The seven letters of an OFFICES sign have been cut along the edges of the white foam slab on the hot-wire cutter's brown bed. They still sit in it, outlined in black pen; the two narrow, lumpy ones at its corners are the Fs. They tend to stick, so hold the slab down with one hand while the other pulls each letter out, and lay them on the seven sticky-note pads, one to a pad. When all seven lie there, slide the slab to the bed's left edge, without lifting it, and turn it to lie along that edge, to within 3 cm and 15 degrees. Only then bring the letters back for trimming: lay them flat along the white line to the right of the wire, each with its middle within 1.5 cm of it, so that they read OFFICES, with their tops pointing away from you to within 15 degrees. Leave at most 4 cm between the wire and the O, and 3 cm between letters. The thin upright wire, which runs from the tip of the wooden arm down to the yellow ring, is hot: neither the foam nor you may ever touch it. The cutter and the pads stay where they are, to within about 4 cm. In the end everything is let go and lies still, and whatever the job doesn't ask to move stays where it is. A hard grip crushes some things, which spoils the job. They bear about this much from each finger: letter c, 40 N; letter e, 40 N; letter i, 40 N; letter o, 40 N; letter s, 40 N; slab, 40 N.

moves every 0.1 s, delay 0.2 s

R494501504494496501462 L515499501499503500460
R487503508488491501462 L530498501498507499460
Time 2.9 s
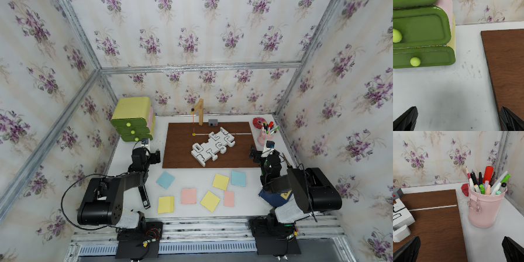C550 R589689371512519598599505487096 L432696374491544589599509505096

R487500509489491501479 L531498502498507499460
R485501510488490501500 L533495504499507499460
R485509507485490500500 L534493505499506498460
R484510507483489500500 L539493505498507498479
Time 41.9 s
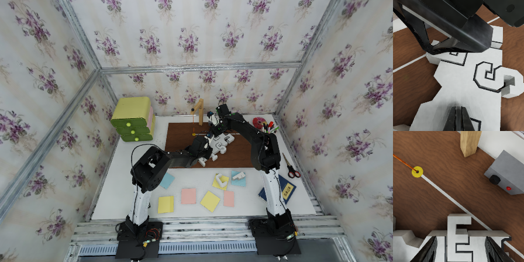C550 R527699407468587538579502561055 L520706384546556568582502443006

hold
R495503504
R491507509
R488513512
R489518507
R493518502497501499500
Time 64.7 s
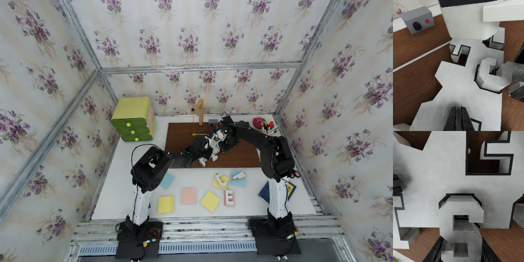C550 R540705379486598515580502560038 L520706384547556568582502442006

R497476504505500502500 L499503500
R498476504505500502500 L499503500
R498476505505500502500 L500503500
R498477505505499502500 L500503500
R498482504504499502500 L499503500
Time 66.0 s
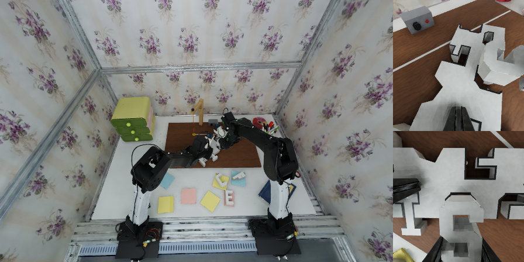C550 R540699379484597519580501560038 L520706384547556568582502442006

L499503500
L499503500
L499503500
L499503500
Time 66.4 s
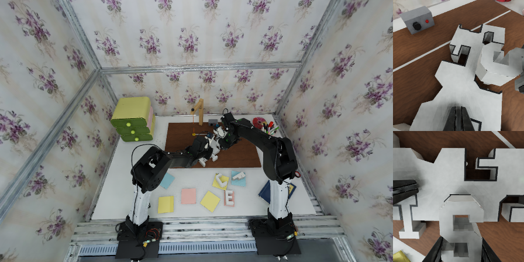C550 R540699380484597519580501560038 L520706384547556568582502442006

R506499486 L499503500
R511499472 L499503500
R511495474 L499503500
R509485476503501501500 L499503500
R509485473504501502500 L499503500
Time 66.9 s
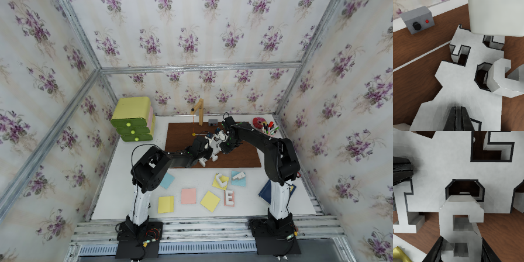C550 R542703374485598516580502560038 L520706384547556568582502442006

R511490466503502501500 L499503500
R509489463503502501500 L499503500
R506488466504502502500 L499503500
R505489464504502501500 L499503500
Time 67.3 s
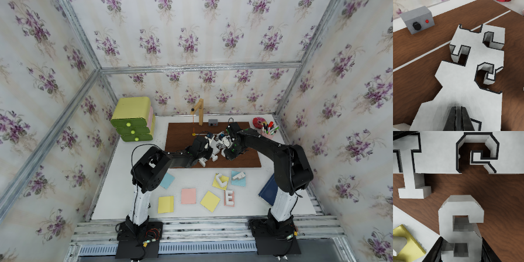C550 R547702363485598516580502560038 L520706384547556568582502442006

R501491461504502501500 L499503500
R497491460504502501500 L499503500
R496492461504502500500 L499503500
R493493462503503500500 L499503500
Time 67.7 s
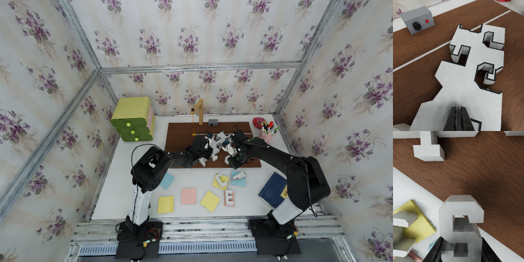C550 R549701349484597516581503559038 L520706384547556568582502442006

R490494462503504500500 L499503500
R489495462502504500500 L499503500
R486495462502505500500 L499503500
R484495464502506499500 L499503500
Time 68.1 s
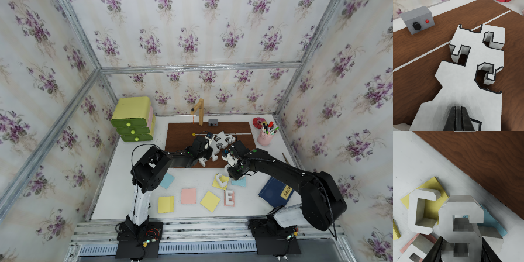C550 R546700335483597517580503560038 L520706384547556568582502442006

R483496464501506499500 L499503500
R481497466501507499500 L499503500
R480497469501508498500 L499503500
R478497471501508498500 L500503500
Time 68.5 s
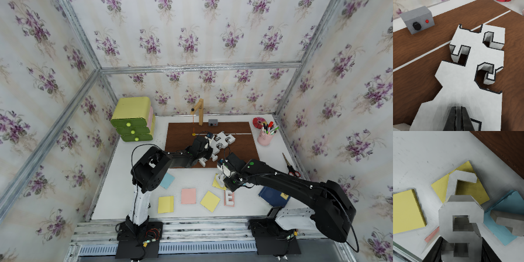C550 R539700322482597518579504561038 L520706384547556568582502442006

R475497474502509499500 L499503500
R472497478502509499500 L499503500
R470496482503509499500 L499503500
R470500487503509500500 L499503500
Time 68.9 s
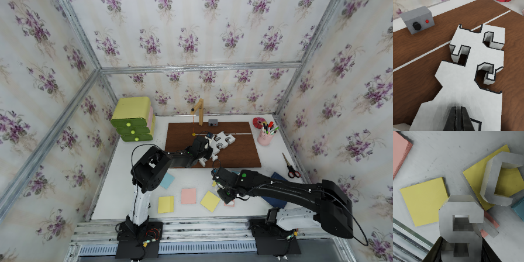C550 R531701309483597516579504561038 L520706384547556568582502442006

R474504491503508500500 L499503500
R478507495504507501500 L499503500
R483502501504506501500 L499503500
R487502505505505502500 L499503500
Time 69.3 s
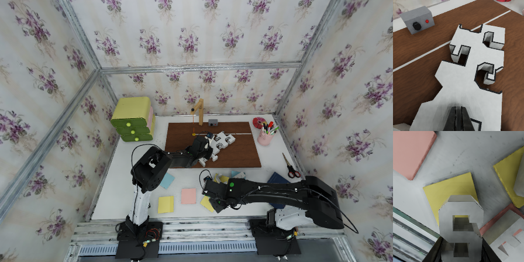C550 R523704302486598515582503558038 L520706384547556568582502442006

R491503508505504502500 L499503500
R494506508505503502500 L499503500
R497508506505502501500 L499503500
R500509505504501500500 L499503500
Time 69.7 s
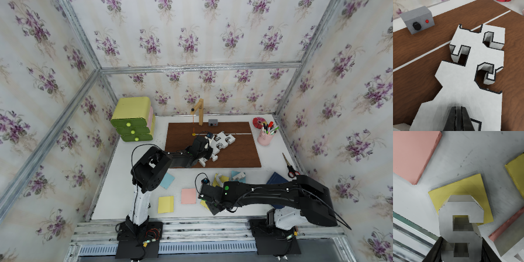C550 R519706301485598516584503555038 L520706384547556568582502442006

R500509505504501499500 L499503500
R499506505504501499500 L499503500
R500506505504501499500 L499503500
R501507505504501499500 L499503500
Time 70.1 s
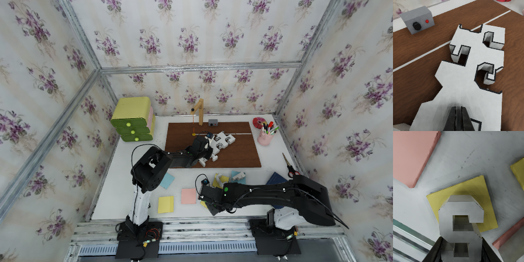C550 R519709301485597517584504554038 L520706384547556568582502442006

R501505505504501499500 L499503500
R501503505504501499500 L499503500
R501500505504501499500 L499503500
R501500504504501499500 L499503500
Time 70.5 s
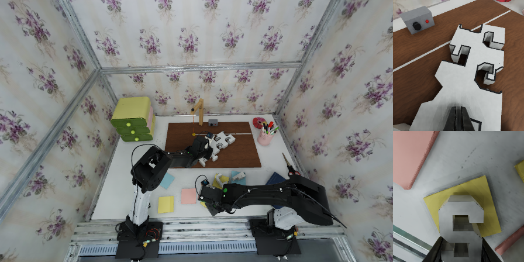C550 R519711301484597517584504554038 L520706384547556568582502442006

R502500504503501499500 L499503500
R502500504503501499500 L499503500
R502500504503501499500 L499503500
R502500503 L499503500
